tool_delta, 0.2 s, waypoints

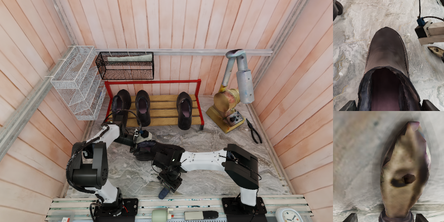R 9 854 209, -21 95 -23, 77 1 -64, 60. L -87 752 382, 84 54 -1, -1 0 -100, 68. Camera 871, 1 77 64, 100 -1 0

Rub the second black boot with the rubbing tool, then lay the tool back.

R503506507499501500460 L487500502499493501460
